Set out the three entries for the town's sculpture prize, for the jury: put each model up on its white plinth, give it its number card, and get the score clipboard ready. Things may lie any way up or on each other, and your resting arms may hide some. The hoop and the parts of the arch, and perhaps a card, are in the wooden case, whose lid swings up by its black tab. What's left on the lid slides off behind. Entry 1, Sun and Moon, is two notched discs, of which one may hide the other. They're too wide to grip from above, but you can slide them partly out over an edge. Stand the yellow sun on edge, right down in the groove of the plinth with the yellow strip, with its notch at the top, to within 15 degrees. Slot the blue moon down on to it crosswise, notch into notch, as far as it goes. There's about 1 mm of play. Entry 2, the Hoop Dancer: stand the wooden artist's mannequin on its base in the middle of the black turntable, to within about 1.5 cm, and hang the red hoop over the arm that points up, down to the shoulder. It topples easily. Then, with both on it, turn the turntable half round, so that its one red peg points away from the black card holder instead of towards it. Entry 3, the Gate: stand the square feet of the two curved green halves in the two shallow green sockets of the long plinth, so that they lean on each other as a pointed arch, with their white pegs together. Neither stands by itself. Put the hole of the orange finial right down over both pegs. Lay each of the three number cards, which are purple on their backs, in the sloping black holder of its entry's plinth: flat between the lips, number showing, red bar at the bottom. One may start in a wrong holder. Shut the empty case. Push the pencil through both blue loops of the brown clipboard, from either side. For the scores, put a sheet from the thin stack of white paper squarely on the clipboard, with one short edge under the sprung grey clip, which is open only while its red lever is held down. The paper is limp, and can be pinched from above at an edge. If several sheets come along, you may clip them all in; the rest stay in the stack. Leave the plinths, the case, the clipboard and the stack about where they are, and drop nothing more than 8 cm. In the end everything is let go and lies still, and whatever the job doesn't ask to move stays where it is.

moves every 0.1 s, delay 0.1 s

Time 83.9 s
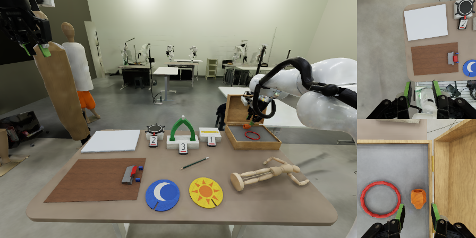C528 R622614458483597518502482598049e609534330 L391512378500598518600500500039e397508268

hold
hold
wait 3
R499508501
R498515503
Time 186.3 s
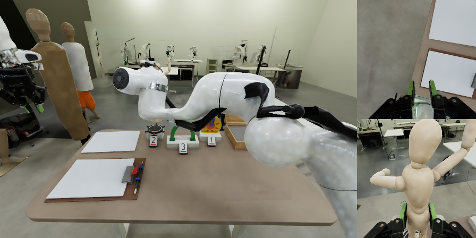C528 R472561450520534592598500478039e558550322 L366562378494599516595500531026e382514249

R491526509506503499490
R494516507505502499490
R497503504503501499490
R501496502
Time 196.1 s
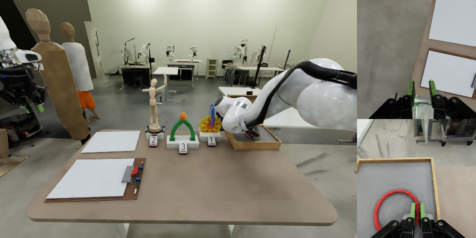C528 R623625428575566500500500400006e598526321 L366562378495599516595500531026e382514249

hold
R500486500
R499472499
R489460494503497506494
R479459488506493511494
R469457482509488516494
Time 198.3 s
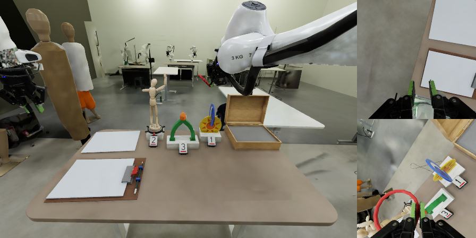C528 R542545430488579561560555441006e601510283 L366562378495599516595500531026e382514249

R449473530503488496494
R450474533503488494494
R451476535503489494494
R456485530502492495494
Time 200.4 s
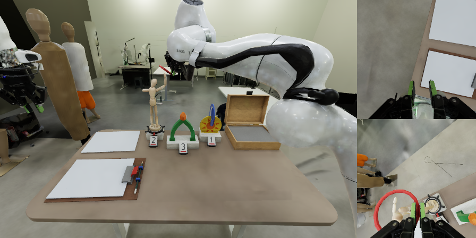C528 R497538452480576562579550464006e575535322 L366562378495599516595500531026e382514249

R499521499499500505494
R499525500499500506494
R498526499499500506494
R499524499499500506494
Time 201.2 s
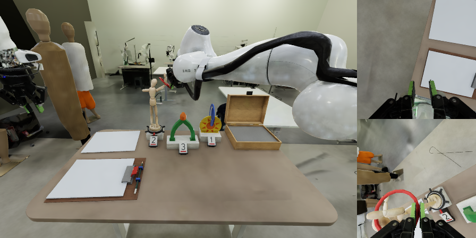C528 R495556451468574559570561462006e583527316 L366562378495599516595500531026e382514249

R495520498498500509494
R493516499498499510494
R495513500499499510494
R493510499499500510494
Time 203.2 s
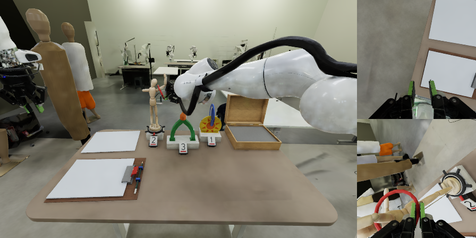C528 R486571449441560554542580457006e588527319 L366562378495599516595500531026e382513250

R500500500500500500516 L516511531500497499473
R500500500500500500515 L526517549500497498476
R500500500500500500508 L529518554500496498485
L529517555501495497494
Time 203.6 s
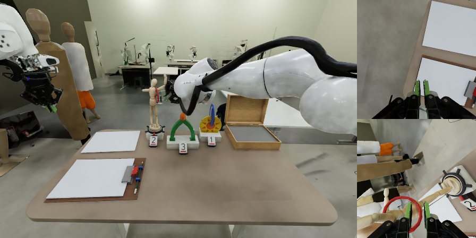C528 R486571449441560554542580457022e588527319 L373567392495599516594499535003e386510261

L530518554501496497500
R507493493 L532519553501497496500
R514486487 L532518552501496495500
R521480481 L533519551502496494500
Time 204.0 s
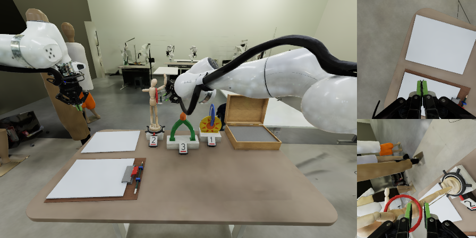C528 R488568447441560554542580457022e589525317 L387577417499598517591494541000e395509285

R521481479 L534520551502497493500
R525485482 L536521549502497492500
R530488483 L536521549502498492500
R545495496499503494500 L539522547503498491500
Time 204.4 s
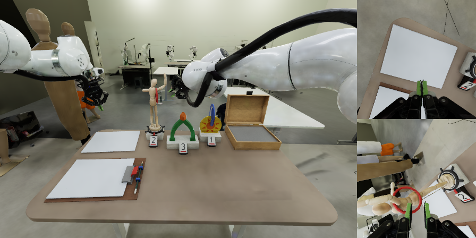C528 R496561441441560554542580457022e594519308 L400585434507598520588485544000e404513301

R555500507498506489500 L540523546503499490500
R563502517498508485536 L541525543503499488500
R563501518499507484536 L542525542503499486500
R564500517500505484534 L545526538505500484500
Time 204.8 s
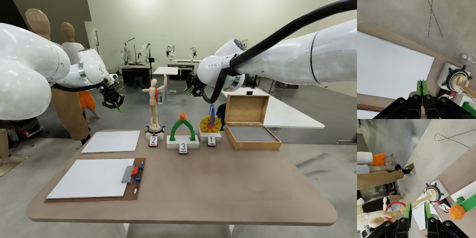C528 R520561444455569557551572453028e598515302 L417596453521595524584470545000e411521317

R564500518500504484525 L546527536505501483500
R565501519500502484517 L549529530506502480500
R564500518500500483509 L551530528507503479500
R563500518500497483500 L546527520507503480500
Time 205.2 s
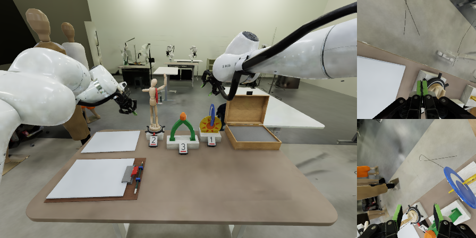C528 R547561452475577559564559451057e601514302 L437609466545584530574446541000e413530329

R564500519501495483500 L542523513506503481500
R563500520501493484500 L532513505504502488500
R564500520501492484500 L523509501503500496500
R563500519500489483500 L514501499
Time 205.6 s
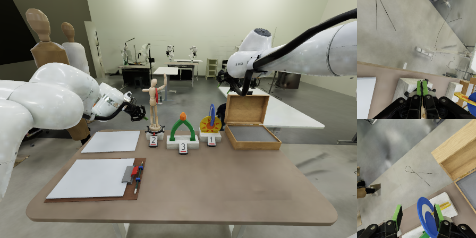C528 R574561459489580559581542458058e605516305 L452618470562571533562429535000e412537335

R563500519500488483500 L506499499
R563499519500486483500 L497499499
R564499520500484483500 L498498499
R558500518500483485500 L502498499
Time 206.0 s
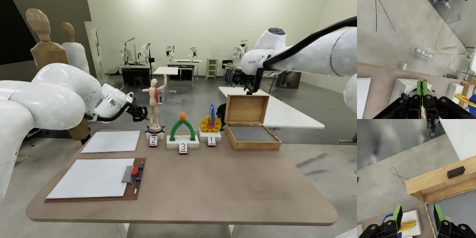C528 R600560467498581558595520476058e609519310 L454619470562571534562430535000e414537335

R553500517500483486500 L502498499
R537500512500487490500
R527499508499491493500
R511499504499495497500
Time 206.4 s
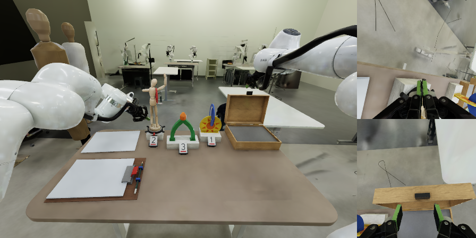C528 R620561473500581558600502497058e615523316 L454619470562571534562429534000e414536335

R503499502
hold
hold
hold
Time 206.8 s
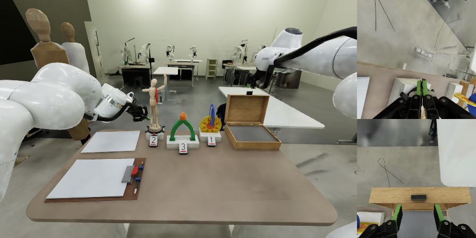C528 R622560474500582558600500500058e616524318 L454619470562571534562429534000e414536335

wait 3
L504507497
L508514493
L510518491
L509515493
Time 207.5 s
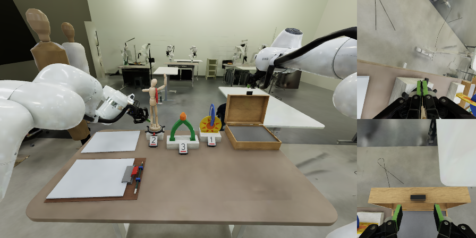C528 R622560473500582558600500500058e616524318 L456622468562571534562429534000e414536335

L503508494
L499505494500499499500
L496501494500498499500
L495500494500497500500
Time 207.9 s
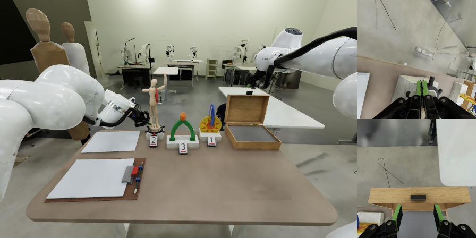C528 R622560474500582558600500500058e616524318 L457626466562571535561429535000e415535334

L494499492500496500500
L494500489500495500500
L494501487500495500500
L494501486500495500500
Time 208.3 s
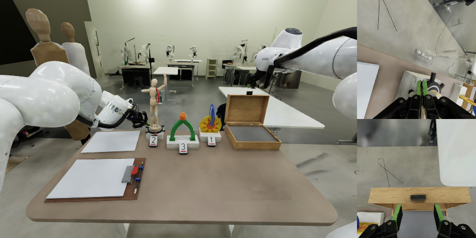C528 R622560474500582558600500500058e616524318 L454626462560570539559429539000e414532330

L495501484500495500500
L496501482500494500500
L499500481500493500500
L500500481500493500500
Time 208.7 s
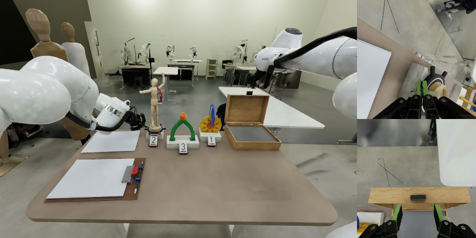C528 R622560474500582558600500500058e616524318 L452626456556570543555429544000e414527325

L503500481500494500500
L504500481500494500500
L508500482500494501500
L509501483500493501500
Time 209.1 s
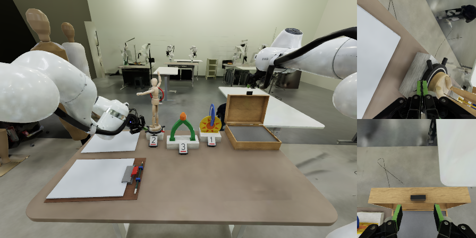C528 R622560474500582558600500500058e616524318 L453626449552570548551429549000e415522319

L512500485500493500500
L513500486500493500500
L515500488500494500500
L516500489500494500500
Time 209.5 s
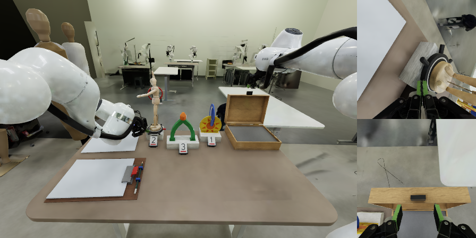C528 R622560474500582558600500500058e616524318 L457626442546571553546429554000e416520315

L517500492500493500500
L518500494500493500500
L520499497500494500500
L519500499500494499500
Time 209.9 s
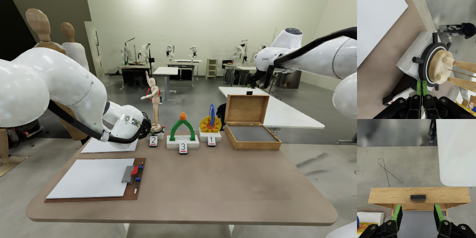C528 R622560474500582558600500500058e616524318 L465625438540571558540430559000e420520313

L516500503500494500500
L516500504500494500500
L515500505500495500500
L513501506500496500500
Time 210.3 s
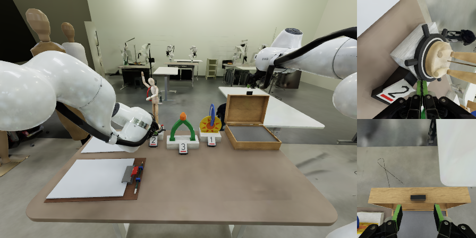C528 R622560474500582558600500500058e616524318 L470625439536571561535430562000e423521314

L511500506500497500500
L510500506500497500500
L510500506500497500500
L510500507500497500500
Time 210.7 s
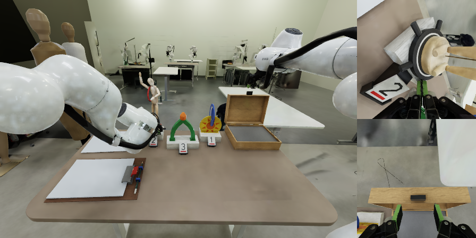C528 R622560474500582558600500500058e616524318 L474625440533571562532430563000e426523315

L509501507500497500500
L507501507500497500500
L507500507500497500500
L507500507
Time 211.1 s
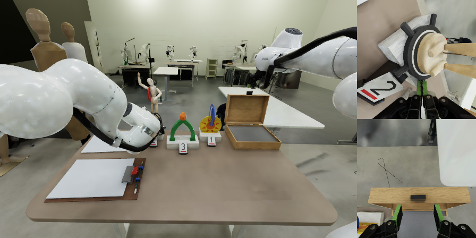C528 R622560474500582558600500500058e616524318 L477625442530571564529430565000e430525315

L507500507500498500500
L507501507500497500500
L505501505
L504501502
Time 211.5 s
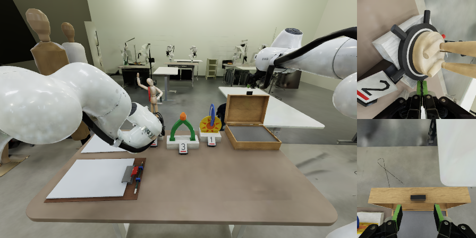C528 R622560474500582558600500500058e616524318 L479625444527571565527430566000e433526314

L501497498500502500500
L501493494
L506484490
L511478488
